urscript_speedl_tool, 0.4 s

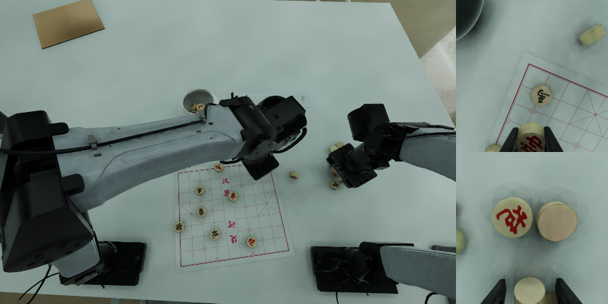R 320 544 166, 8 100 5, 45 0 -89, 48. L 75 483 176, 19 97 12, 51 1 -86, 25. Camera 561, -1 92 40, 100 1 0

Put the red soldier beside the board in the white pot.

speedl(in_tool([0.000, 0.000, 0.000, 0.00, 0.00, 0.00]), a=5) # right
rq_move(124) # right
speedl(in_tool([0.000, -0.140, -0.035, 0.10, 0.07, -0.33]), a=5) # left
rq_move(218) # left
